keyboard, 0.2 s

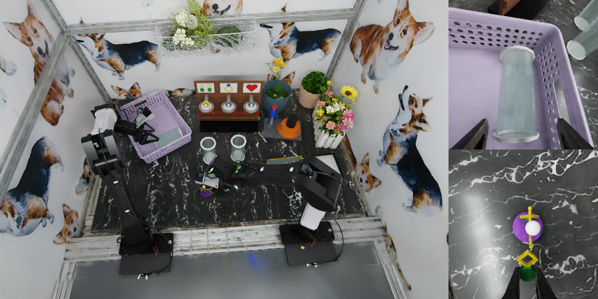R -54 921 372, -43 90 9, 19 0 98, 15. L -336 884 630, 73 66 17, 45 -28 -85, 70. Camera 977, -2 85 52, 100 2 0

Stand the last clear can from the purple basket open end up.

R> x15 L> d1 f1
